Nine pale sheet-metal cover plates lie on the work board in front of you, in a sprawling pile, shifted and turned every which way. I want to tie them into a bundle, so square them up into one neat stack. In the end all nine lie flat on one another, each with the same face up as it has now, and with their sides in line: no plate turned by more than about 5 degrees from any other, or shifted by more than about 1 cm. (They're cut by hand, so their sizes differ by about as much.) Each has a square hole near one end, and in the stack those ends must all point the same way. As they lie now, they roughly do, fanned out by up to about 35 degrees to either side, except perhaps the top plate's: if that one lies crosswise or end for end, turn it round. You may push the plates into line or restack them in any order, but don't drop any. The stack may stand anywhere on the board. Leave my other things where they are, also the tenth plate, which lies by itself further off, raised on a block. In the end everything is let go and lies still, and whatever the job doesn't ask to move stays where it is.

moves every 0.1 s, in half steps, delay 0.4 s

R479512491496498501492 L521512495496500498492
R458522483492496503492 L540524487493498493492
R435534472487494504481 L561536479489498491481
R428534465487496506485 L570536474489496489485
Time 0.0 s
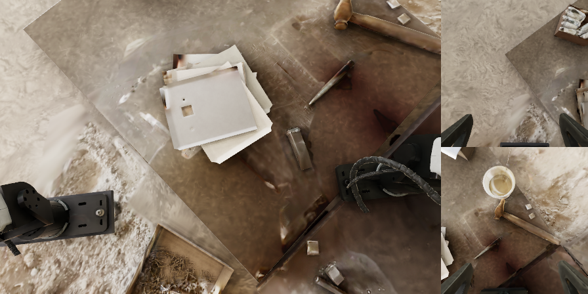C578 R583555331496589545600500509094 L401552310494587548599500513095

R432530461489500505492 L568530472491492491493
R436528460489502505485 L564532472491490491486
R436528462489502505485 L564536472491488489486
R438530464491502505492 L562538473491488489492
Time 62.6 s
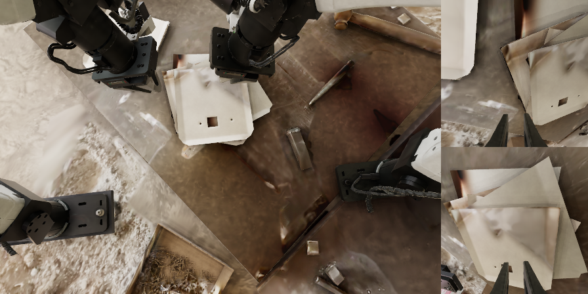C578 R502613305474596499596526500017 L468613300528596492596472496018

R546506473496490498500 L515494506514480500500
R532504482498492500500 L510496513516484500500
R521504491 L505494525516486498500
R519506492 L500496530518488498500
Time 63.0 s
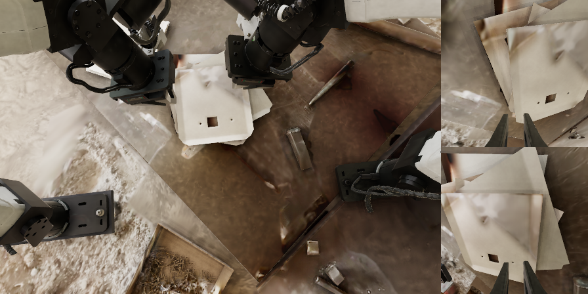C578 R508613302473596498596527506017 L475614295528596494596472504018

R519508492 L498498530516490498500
R517508494 L497500528516490500500
R517510492 L497500528514492500500
R517510492 L497500528514492500500
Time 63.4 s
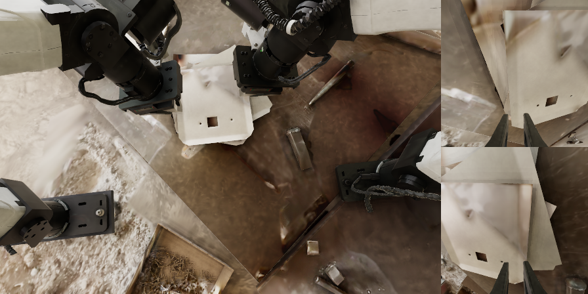C578 R510615300473596497596527509017 L477616292527596494596473508018

R519508490 L497496528514492500500
R521504491495498495500 L497494526514492502500
R521504491495498495500 L497492526512492501500
R521504491495498495500 L495490526512492501500
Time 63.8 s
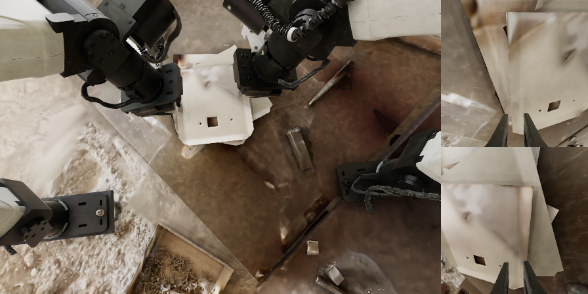C578 R510617300472596498595528510017 L477618293528596496596472508017

R521504491495500495500 L495490524512492501500
R520502488495500495500 L495490524512494501500
R518500488497500496500 L495490522510494501500
R511498491 L496490516508496501500
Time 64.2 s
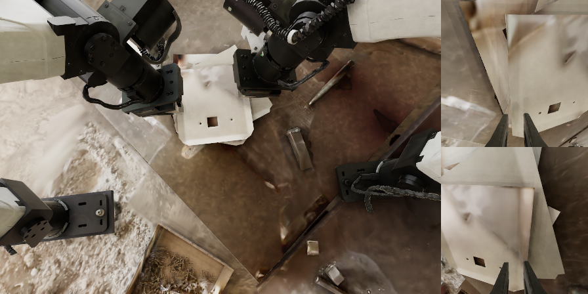C578 R510617301471596498595529510017 L477619293529596497596472508017

R509496493 L499490512506496499500
R506494497 L501490508
R504494499 L503490506
R502496500 L502494502
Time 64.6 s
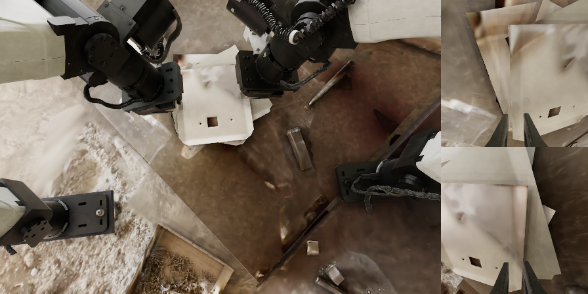C578 R511618300472596497596528510017 L477619294527596500596473509017

hold
hold
hold
hold
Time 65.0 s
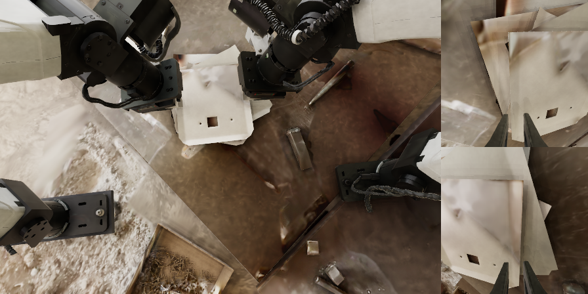C578 R512618299473596497596527510017 L477618295528596502596472509017

R500506502 L502506502
R502512502 L501510504500502500500
R502518502 L503516504
R500516502 L502516502
R493516505 L500524500
R489518509 L496530498
R489516509 L495532495496502503500
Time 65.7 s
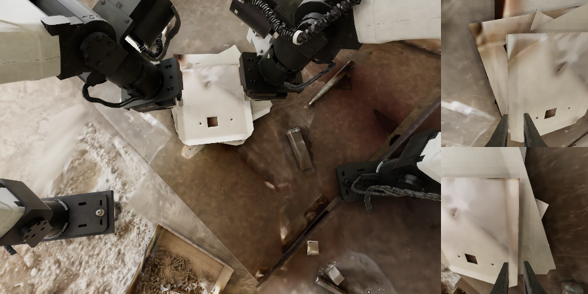C578 R513619299474596496596526509017 L477618296529596503595471509017

R489514509 L495530495493502505500
R489512509 L495526495493502505500
R489510509 L495526495493502505500
R489510509 L495524495493502505500
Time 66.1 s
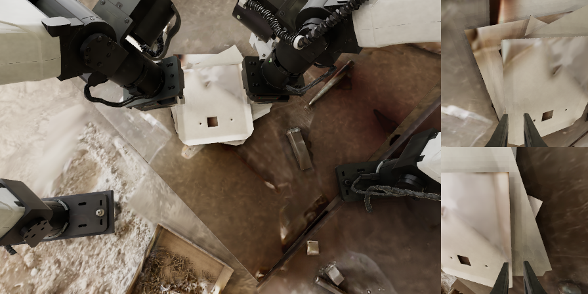C578 R514620298475597495596526509017 L478618297530595505595470509017

R489512509 L495524495493502505500
R491512507 L495518495496502503500
R496510503 L497510496
R498504502 L498504498
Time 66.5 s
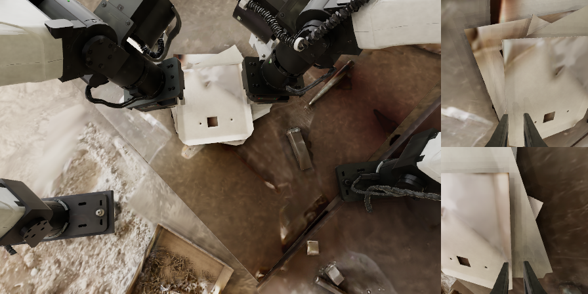C578 R514620299474596496596526509017 L478619297530595505595470509017

L498504498
hold
hold
hold
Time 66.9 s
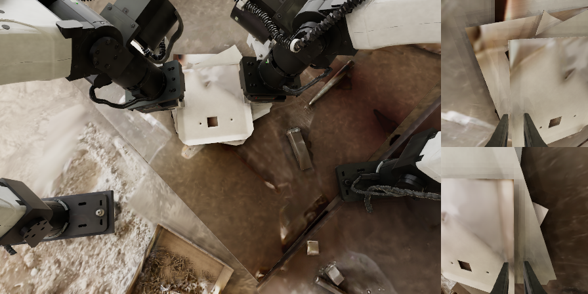C578 R513621299473596496596527509017 L477621296528596503596472509017

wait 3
R494500499 L506498499
R488498499 L514496500
R480498498 L520496500
R476498499 L526496503
R465494504501502508500 L533492508503502492500
R459492507502500514500 L541488513506504487500
R442484509505498525500 L554482517509506479500
R426478509506494531500 L568476521512506471500
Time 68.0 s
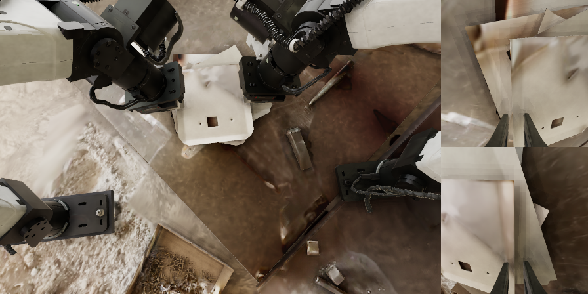C578 R513621299473596496596527509017 L477622296528596502596472509017

R435472506505496527500 L564468518509506473500
R437466506505496527500 L562462518509506473500
R437444506505496527500 L563442516509506475500
R437424506505496527500 L563422516509506475500
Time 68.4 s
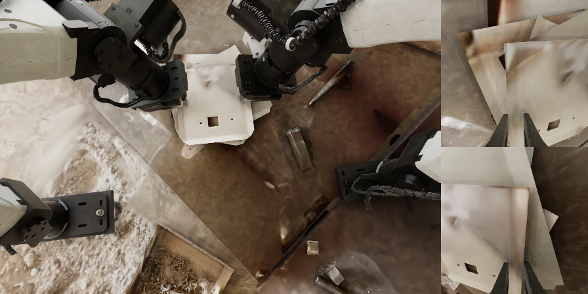C578 R511621300472596497595529510017 L478622297529596503595471508017

R422414514505500527500 L545414528509510475500
R408406523505502527500 L528410538509514475500
R387414536506508529500 L505424553509520475500
R372428545506512529500 L493434558507526475500
R368440544506514529500 L487446559507530475500
R392446529507510525500 L509454541507528475500
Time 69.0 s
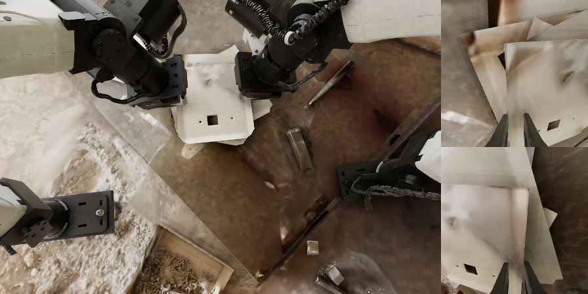C578 R510619301472596496596528509017 L478619298527596502596472508017

R391448531507512525500 L511462538503530474500
R385448536507514525500 L503464541501532474500
R371446548507518525500 L490466551499530476500
R365442552509520525500 L485466553499532474500
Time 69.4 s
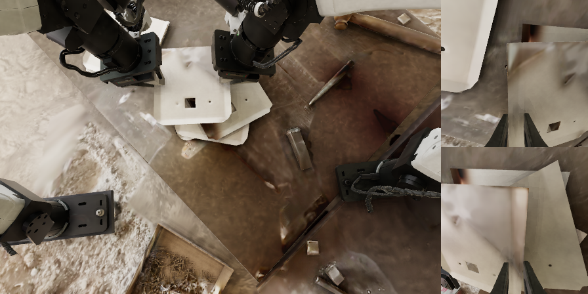C578 R500615307470595498595530503017 L467616307527596502596473504018

R367442548509520523500 L484466546499534476500
R365442546509522523500 L485468540495536475500
R387442532509516523500 L505468521495530473500
R387444532509516523500 L508470517493530473500
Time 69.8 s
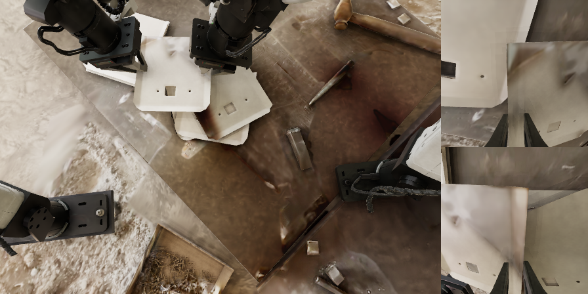C578 R490616313469595500595531495017 L458616315526597499596474497018

R383442536509518523500 L504470517491530473500
R369442548509522523500 L490472529489530474500
R386444538511516526500 L507472511487526474500
R391442535511516526500 L512472503485526474500
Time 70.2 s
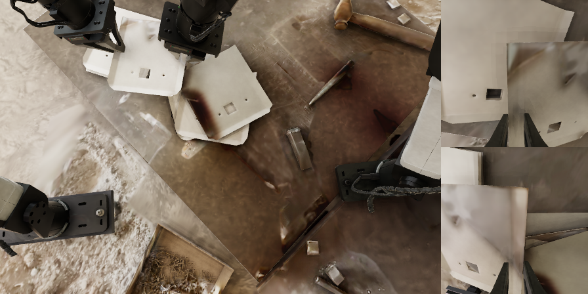C578 R479615320469595504594531486017 L447616324525597498596475487018

R397442532511516524500 L516472498483526476500
R390442539511518524500 L510472503483524476500
R397446534513514524500 L517474492481520475500
R421454522511510524500 L537484476481516477500
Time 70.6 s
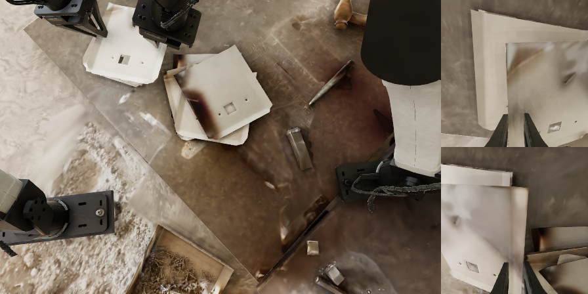C578 R469615326470595506593531478017 L437616333525597496594474478018

R437460518513506524500 L554490468479512477500
R444466513513504524500 L561498461479510477500
R444472515513502524500 L561500461481508477500
R444478515513502524500 L561502461481508477500
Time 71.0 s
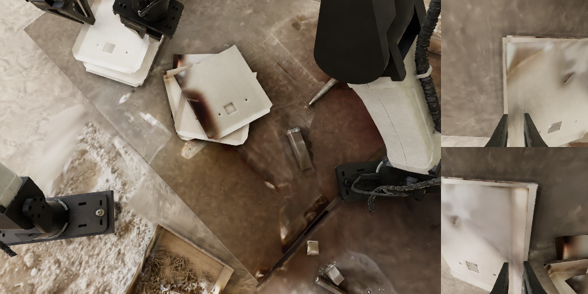C578 R461615330470595507591530471017 L430615341526597495592474471018

R444482515513502524500 L561504461483508478500
R442484515513502524500 L561508461483506478500
R442484515513502524500 L559510461483506478500
R442482515515502524500 L559506463483506478500
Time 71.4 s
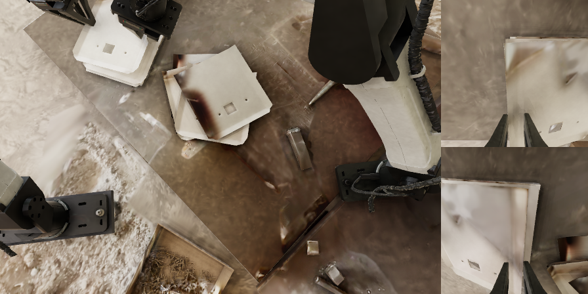C578 R461616331471595507591530471017 L430617341526596493591473469018

R441476517515502524500 L561502463483506478500
R442472515515502524500 L561496463483506478500
R442466515515502524500 L561492463483506478500
R442466515515502524500 L561492463483506478500
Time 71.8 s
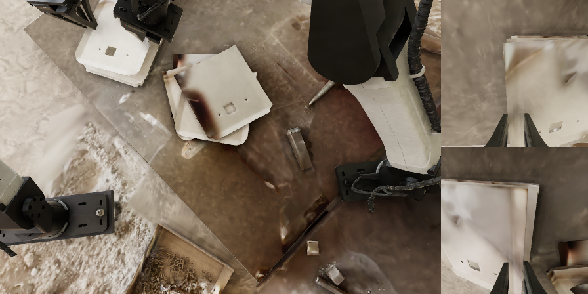C578 R461618331471595507591530471017 L430620341526596493591473469018

R442464515515502524500 L561492463483506478500
R442462515515502524500 L559490465485506478500
R441462517515502526500 L557488465485506478500
R439462517515502526500 L557488465485506478500
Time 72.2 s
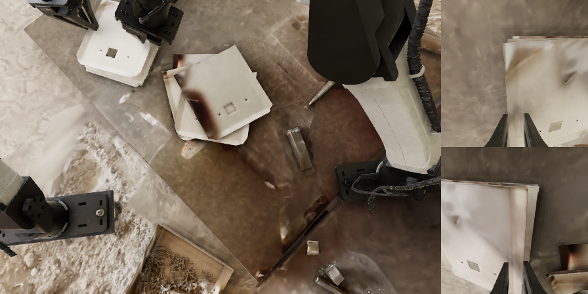C578 R461619330471595507591530471017 L430621341526596492591473469018

R441456519517502528500 L563492463485504478500
R443448523516502530500 L565496464483504478500
R442442525518502532500 L567500464483504478500
R440428531522500535500 L567500466485502478500
R435422534522500537500 L562498467485500478500
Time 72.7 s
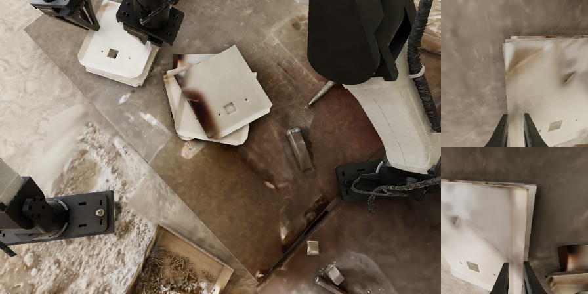C578 R461620330471596507591529470017 L430621340526596492591473469018

R433420536523500539500 L560496469485500478500
R433420538523500539500 L558496471485500478500
R433420538523500539500 L558496471487500478500
R431414538523500539500 L558492471487500478500
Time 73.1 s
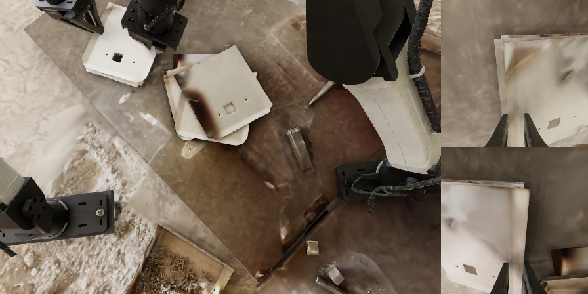C578 R463623329474596505592526470017 L432622340526596490590473467018

R431414538523500539500 L558490471487500478500
R433414538523500539500 L558488469487500478500
R433414538523500539500 L558488471487500478500
R433414538523500539500 L558488471487500478500
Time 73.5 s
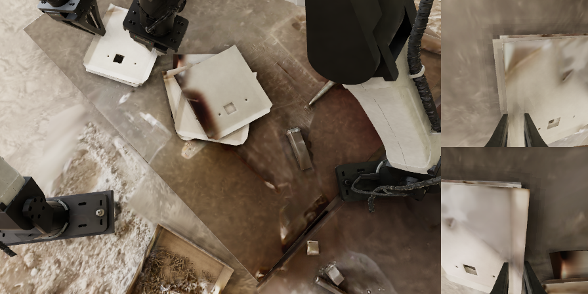C578 R463624329474596505592526470017 L433623339526596490591472468018

R433414538523500539500 L558488471487500478500
R433414538523500539500 L558488471487500478500
R429418539524500537500 L552484474487500478500
R428422541522500537500 L547480478489500478500
R426424541522500535500 L545478481489500478500
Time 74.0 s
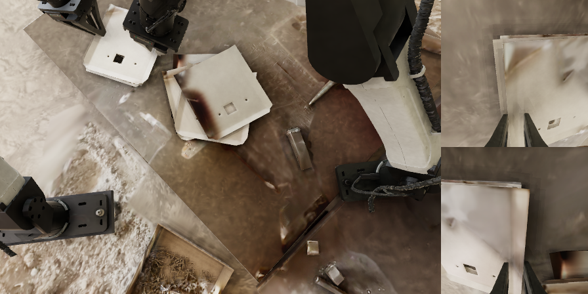C578 R463624329474596505592526470017 L433624339526596490591473468018

R424428543520500535500 L540474485489500478500
R424430545520500535500 L538472489489500478500
R422434545518500532500 L534470488489500478500
R422438543518500532500 L532474484489500478500
R423438539518498532500 L533476480487500478500
R427438535518498532500 L537476476487500478500
R429438534518498532500 L539478477487500478500
R431438534518498532500 L541478475487500478500
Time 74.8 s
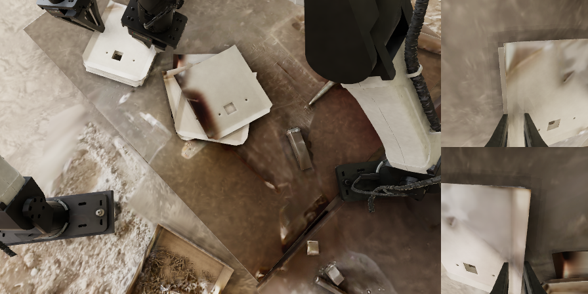C578 R462623330474596506591527469017 L432623341526596491591473467018

R431440534518498532500 L541478475487500478500
R431440534518498532500 L541478475487500478500
R429438534518498532500 L541478475487500478500
R431440534518498532500 L541478475487500478500
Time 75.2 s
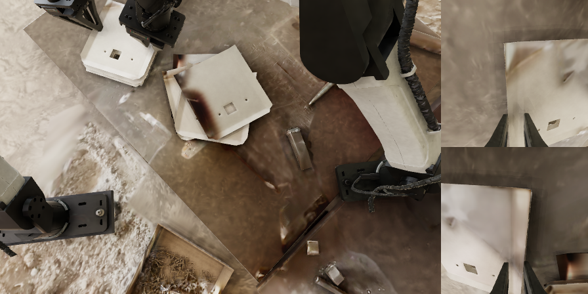C578 R462623331474596506591527469017 L431623342526596492591473467018

R429438534518498532500 L541478475487500478500
R455452523513498524500 L522482485490500485500
R480466512510500517500 L505486495493500489500
R481468510510500515500 L505486495493500489500
R506476499505500509500 L490488503497500494500
R532486488498500498500 L472490513500498500500
R532486488 L472490513
R528472487499506494500 L474478511500498500500
R522458487501510492500 L475466509500500500500
R528438487499508490500 L481448506500496500500
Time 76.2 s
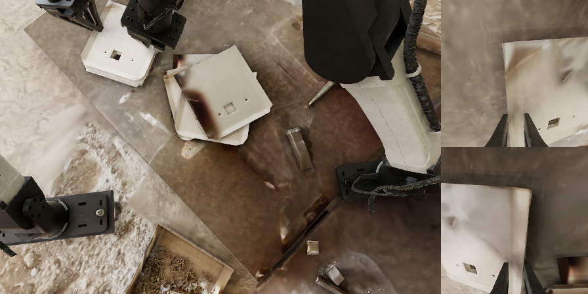C578 R462624331472596507591529470017 L431623342526596490590472466018

R534420488499506492500 L486438500500494500500
R540410487501500492500 L494440487498488502500
R544406489502496496500 L502438482500484502500
R560414485504486499500 L520442468504474502500
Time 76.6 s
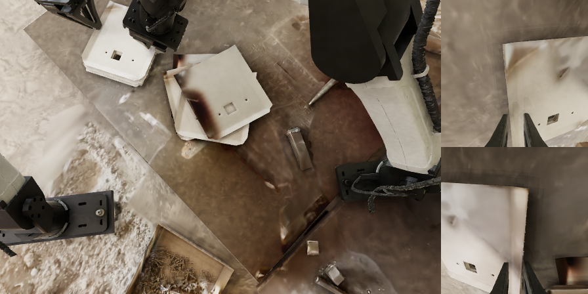C578 R462624330471595508590530469017 L431621343526596490589472464018

R579432480504476499500 L540446453506466503500
R588452477502472496500 L550454452508464501500
R581460484502468500500 L554460468514460502500
R570462485503466504500 L553468476516456500500
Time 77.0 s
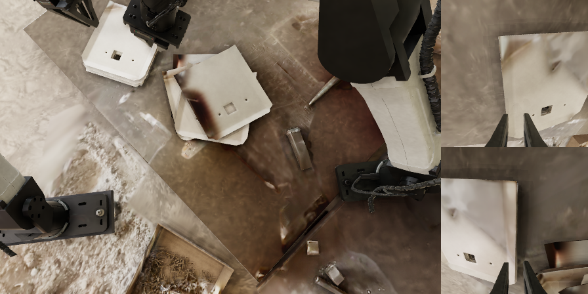C578 R465619329473596506591528469017 L431618340527595487590470467018

R565460482503464504500 L551472480516454502500
R563456480503464506500 L555470481516454500500
R561456479503462508500 L559470483518454500500
R563460478503464506500 L557472483518454500500
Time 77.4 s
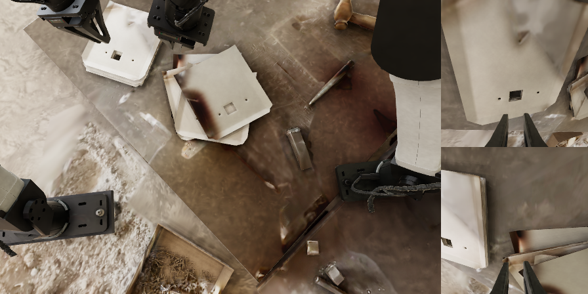C578 R478617325476597503595524480017 L441615328527595486593471479018

R563462478501462506500 L559472483518452500500
R563464476501462506500 L560472487518450498500
R564466474501462506500 L558472487518450500500
R564468472501462506500 L558472489518450500500
